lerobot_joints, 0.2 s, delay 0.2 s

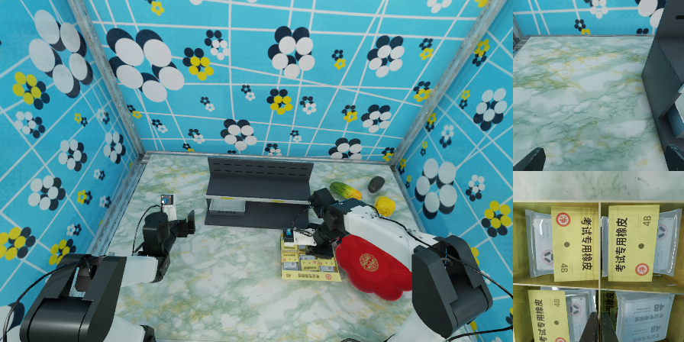R joints 25 101 68 -52 -13 -64, 284 -132 55, -2 25 -97, 100 -1 -2, 2. L joints -1 89 22 43 -2 -2, 388 304 82, 92 2 -40, 3 -100 1, 93. Camera -51 45 797, 67 0 -74, 3 -100 3
{"right_j1.pos": 24.8, "right_j2.pos": 100.8, "right_j3.pos": 68.0, "right_j4.pos": -51.6, "right_j5.pos": -13.2, "right_j6.pos": -63.9, "right_grip.pos": 2, "left_j1.pos": -1.4, "left_j2.pos": 88.8, "left_j3.pos": 22.1, "left_j4.pos": 43.2, "left_j5.pos": -2.3, "left_j6.pos": -1.9, "left_grip.pos": 100}

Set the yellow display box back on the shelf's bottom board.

{"right_j1.pos": 24.8, "right_j2.pos": 98.7, "right_j3.pos": 70.6, "right_j4.pos": -55.0, "right_j5.pos": -14.1, "right_j6.pos": -64.1, "right_grip.pos": 0, "left_j1.pos": -1.4, "left_j2.pos": 88.8, "left_j3.pos": 22.1, "left_j4.pos": 43.2, "left_j5.pos": -2.3, "left_j6.pos": -1.9, "left_grip.pos": 100}
